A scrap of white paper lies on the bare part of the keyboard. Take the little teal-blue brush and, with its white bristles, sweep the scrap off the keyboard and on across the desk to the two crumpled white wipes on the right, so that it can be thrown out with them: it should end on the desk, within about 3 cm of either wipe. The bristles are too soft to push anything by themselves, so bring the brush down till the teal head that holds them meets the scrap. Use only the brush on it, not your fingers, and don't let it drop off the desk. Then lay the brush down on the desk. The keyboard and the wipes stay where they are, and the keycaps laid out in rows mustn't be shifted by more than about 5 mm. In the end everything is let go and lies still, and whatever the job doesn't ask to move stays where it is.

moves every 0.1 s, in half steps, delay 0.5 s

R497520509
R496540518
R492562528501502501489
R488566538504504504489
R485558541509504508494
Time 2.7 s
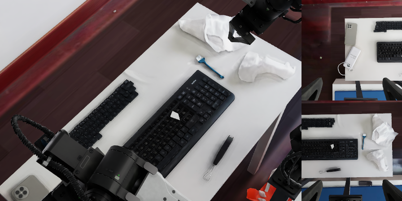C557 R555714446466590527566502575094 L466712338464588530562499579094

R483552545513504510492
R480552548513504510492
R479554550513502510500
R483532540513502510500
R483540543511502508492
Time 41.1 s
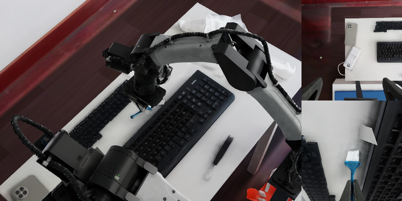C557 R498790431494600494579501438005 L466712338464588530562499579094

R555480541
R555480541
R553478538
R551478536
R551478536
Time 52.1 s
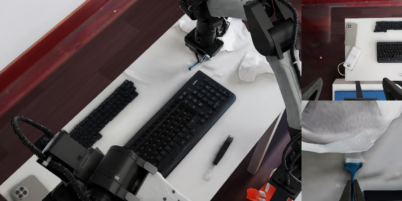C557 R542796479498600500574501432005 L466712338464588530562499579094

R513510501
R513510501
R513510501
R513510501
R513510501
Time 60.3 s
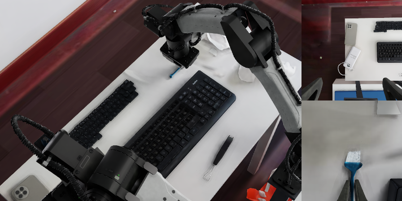C557 R528798477515597520575502434016 L466712338464588530562499579094

R500460500
R503424497500500500510
R507392493500500500510
R521364481501500501534
R532342473503500503530
R538344467503500503537
R542362466500500500522
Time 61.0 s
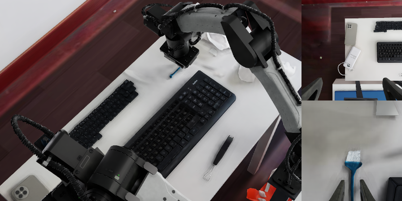C557 R528796477516597519575501434026 L466712338464588530562499579094

R538400470499500499520
R534426474497500497510
R525450483499500499505
R518462490
R513466496
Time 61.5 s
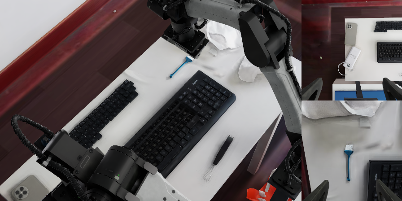C557 R531775474514597521575503434079 L466712338464588530562499579094

R510466499
R508466497
R507466499
R508468500
R508468500
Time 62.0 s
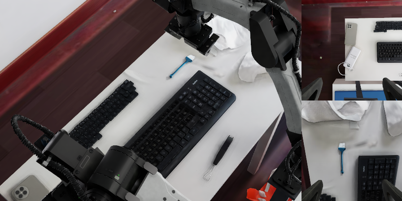C557 R534767471517597518575500434093 L466712338464588530562499579094

R507466499
R507466499
R507468499
R508466500
R508468500
R507468499
R507468499
R508468500
R508466500
R507466499
R507468499
R508468500
R508468500
R507466499
R507468499
R507468499
R508466500
R508468500
R507466499
R507468499
R507468499
R507468499
R507468499
R507466499
R507472499
R507484499
R506496500
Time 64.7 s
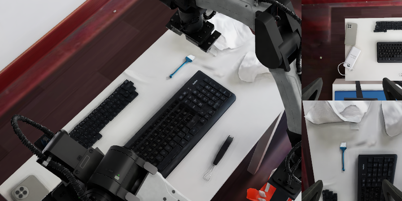C557 R534763471515597520575503434093 L466712338464588530562499579094

done
